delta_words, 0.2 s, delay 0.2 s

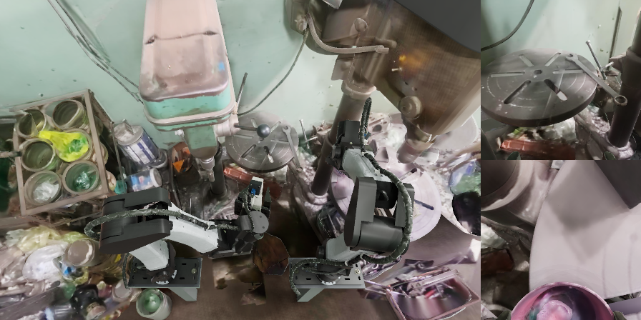R 329 780 507, 32 85 41, 75 4 -67, 62. L 36 733 393, 28 18 94, 96 1 -29, 51. Camera 817, -2 83 56, 100 3 0

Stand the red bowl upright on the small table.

R right 4 down 11 near 9 tipnear 2 tipright 2 close 5 L close 1
